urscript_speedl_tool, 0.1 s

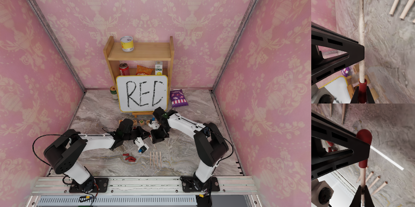R -14 790 336, -44 87 -23, 78 49 38, 5. L -51 796 389, 80 52 29, -47 85 -24, 11. Camera 874, 0 78 63, 100 1 0

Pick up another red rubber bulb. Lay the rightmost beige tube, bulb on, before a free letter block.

speedl(in_tool([0.027, -0.008, 0.006, -0.01, 0.05, 0.04]), a=5) # right
rq_move(255) # right
speedl(in_tool([0.010, -0.003, 0.003, 0.00, 0.00, 0.00]), a=5) # left
rq_move(255) # left
